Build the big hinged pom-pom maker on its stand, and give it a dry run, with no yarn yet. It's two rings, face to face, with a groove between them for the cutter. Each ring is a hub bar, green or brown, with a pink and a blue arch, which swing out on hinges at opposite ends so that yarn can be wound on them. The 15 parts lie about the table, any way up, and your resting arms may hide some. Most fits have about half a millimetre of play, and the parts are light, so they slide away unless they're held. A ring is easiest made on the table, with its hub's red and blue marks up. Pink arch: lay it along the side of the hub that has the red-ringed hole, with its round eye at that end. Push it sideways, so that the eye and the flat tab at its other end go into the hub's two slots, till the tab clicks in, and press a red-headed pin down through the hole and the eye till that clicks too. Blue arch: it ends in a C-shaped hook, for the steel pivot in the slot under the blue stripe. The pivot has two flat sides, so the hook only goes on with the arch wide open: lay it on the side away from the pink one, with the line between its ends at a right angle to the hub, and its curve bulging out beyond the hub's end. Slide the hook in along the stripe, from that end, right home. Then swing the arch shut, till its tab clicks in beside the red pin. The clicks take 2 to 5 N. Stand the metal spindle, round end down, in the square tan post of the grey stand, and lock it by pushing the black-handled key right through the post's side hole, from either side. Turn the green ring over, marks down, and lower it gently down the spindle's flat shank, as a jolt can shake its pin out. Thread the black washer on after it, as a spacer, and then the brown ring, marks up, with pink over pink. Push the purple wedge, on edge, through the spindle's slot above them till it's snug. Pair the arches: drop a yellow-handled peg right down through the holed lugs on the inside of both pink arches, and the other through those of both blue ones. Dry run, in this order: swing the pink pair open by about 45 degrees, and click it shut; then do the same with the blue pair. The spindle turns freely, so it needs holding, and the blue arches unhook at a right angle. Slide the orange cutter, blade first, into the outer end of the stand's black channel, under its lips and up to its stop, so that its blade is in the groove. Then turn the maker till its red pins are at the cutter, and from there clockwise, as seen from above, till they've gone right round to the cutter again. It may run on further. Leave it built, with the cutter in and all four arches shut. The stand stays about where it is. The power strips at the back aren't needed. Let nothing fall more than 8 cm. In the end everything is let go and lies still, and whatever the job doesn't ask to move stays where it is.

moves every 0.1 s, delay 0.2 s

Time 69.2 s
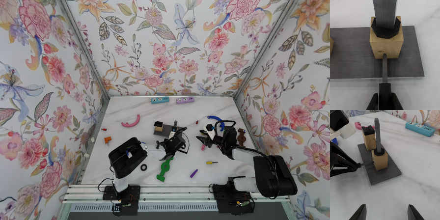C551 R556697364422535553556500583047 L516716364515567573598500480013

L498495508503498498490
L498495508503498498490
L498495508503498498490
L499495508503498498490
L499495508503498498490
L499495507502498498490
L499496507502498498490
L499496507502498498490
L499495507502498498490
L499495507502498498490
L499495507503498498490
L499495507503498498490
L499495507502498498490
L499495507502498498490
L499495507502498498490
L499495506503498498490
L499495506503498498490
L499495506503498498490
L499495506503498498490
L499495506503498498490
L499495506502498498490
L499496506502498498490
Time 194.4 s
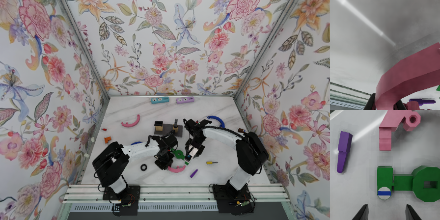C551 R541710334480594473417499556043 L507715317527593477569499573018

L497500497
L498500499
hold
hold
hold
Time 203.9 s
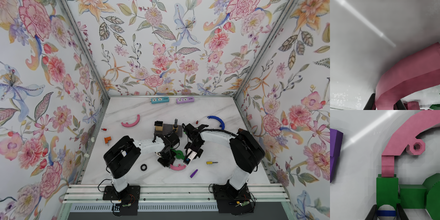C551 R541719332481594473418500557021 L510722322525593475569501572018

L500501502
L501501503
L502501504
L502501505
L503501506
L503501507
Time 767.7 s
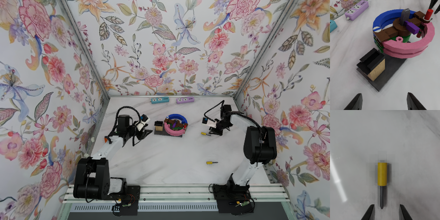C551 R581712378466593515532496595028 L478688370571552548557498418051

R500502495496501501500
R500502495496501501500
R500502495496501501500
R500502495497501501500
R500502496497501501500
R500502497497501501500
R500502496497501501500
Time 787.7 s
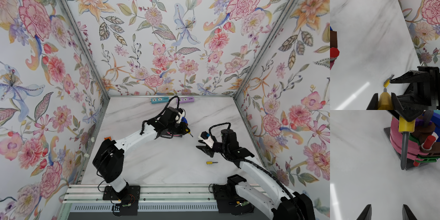C551 R551690344428557540546496588035 L536674359577561518563432462013

R511520487493495481500 L463507519505500523490
R513520487493494479500 L461509522506500525490
R514521486492494477500 L458511522507500526490
R513519488493495480500 L464510519506500522490
R515519487493494479500 L461511521507500524490
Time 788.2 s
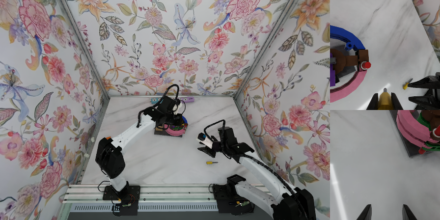C551 R553693341439572533539492592035 L527667369563573527575451456013

R517520484492494476500 L460512523508500526490
R518520484491493473500 L462514525510500528490
R520520483491492472500 L461517524511499529490
R523521483491493471500 L467524515508499525490
R524521482490492470500 L473528511506499521490
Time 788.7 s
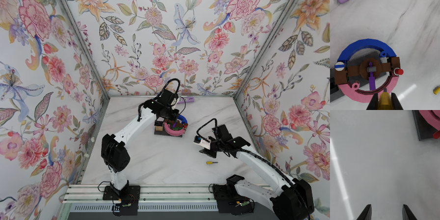C551 R555696339453585525531489595035 L518667378546581536584474452013

R524520481490492470500 L480528505503500514490
R525518482491492470500 L485529502501500510490
R526517482491493469500 L489522500500500507490
R527516482491493469500 L492512500500500505490
R527515482491493469500 L493507500500500504490
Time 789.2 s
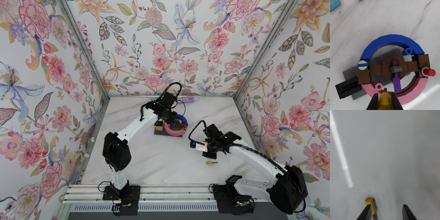C551 R560702335482597514516489598035 L512675382529585543587495451013

R528514482492493469500 L493507498500500504490
R529512482491493469500 L492508498499501504490
R529511483492493469500 L492508498499501504490
R528511485493495472500 L492508497499500504490
R526510486494496476500 L493508497499500504490
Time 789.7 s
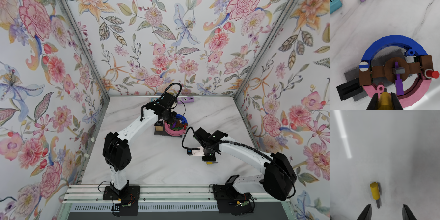C551 R563706331508599507503492600035 L512675383529585545587496451013

R524509488494498480500 L492508497499500504490
R522507489495498483500 L492508497498500504490
R520508489495499486500 L492508497498500504490
R519508489495499488500 L492509496498500504490
R519510489495499488500 L492509496498500504490
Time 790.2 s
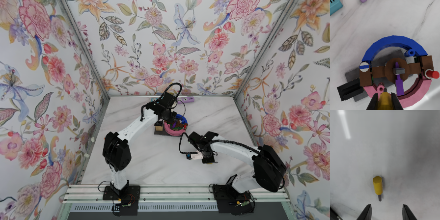C551 R567710329528596505496496600035 L512675383529585545587497451013

R519512488495499489500 L492508497498500504490
R518510488495499490500 L492509496498500504490
R516507489495499491500 L492509496498500504490
R515505490496499491500 L492509496498500504490
R515505490495499491500 L492509497498500504490
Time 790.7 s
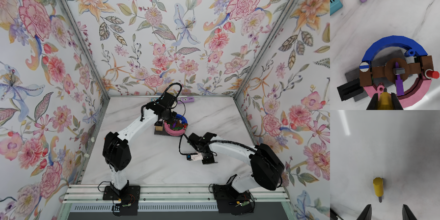C551 R568712329531595505496496600035 L512675383529585545587497451013

R516505489495499491500 L492508496498500504490
R516505489495499491500 L493508496498500503490
R516504489495499491500 L493508496498500503490
R516504489495499491500 L493509496498500503490
R516504489495499491500 L493508496498500503490
R516504489495499491500 L494507496498500503490
R516504489495499491500 L494506497499500503490
R515504489495500492500 L494506497499500503490
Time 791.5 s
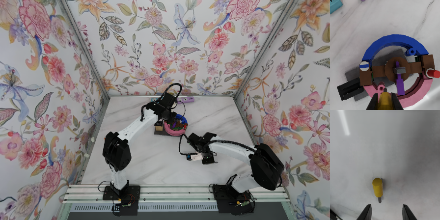C551 R568712329531595505496496600035 L511675383528585545587497451013

R511502491496500494500 L494506497499500503490
R507500495498500496500 L494506497499500503490
R504499497 L494506497498500503490
R504499497 L495505497
R503499497 L496503497
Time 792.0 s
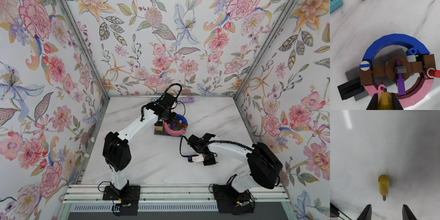C551 R571714328537593502495499600035 L511676383527585545587498451013

R503500497 L496503497
R503500497 L496503497
R503500497 L496503497
R503500497 L496503497
R503500497 L496502497
R503500497 L497502498
R502500497 L497501499
R502500498 L498501500
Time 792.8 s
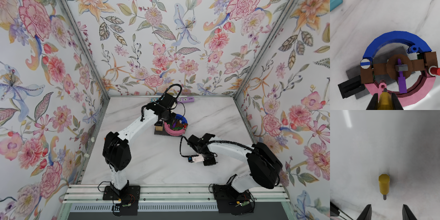C551 R571713327537593502495500600035 L511677382527586544587498451013

hold
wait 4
R500506500500500500493 L498503500
R501512500500500501493 L498506500
R500512501 L498505501
R498512504 L499502503
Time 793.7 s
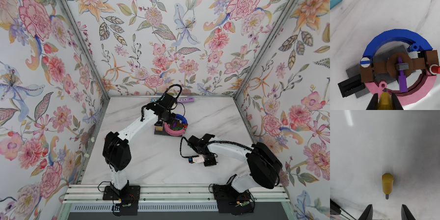C551 R572714326539592501495501600031 L510678382526587543587499451013

R495512506502499503500 L501499505503500498490
R496512506502499503500 L502499505503500498490
R496512506 L502499504503500498490
R496511506502499502500 L502497505503500497490
R496508506 L502495505503500497490
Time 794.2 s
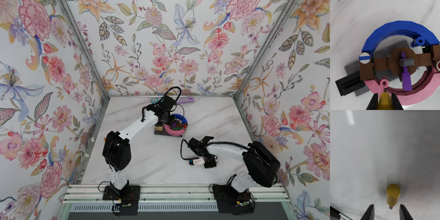C551 R574719325540592500495502600029 L509682381524588541587499451013

R497508506 L502496505503500497490
R497507506502499503500 L502497505504500497490
R497506506 L502497504503500497490
R496504506 L502495504503500497490
R496502506 L503495503502501498490
